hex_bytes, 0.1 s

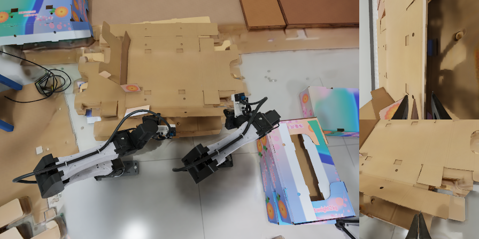R 224 801 349, -38 60 71, 92 20 33, 0. L -70 858 339, 37 54 76, 3 81 -59, 28. Camera 1017, 3 93 36, 100 -3 0

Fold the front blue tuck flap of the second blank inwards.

800800800800800800FFF7F081F8857F37FC807ACF
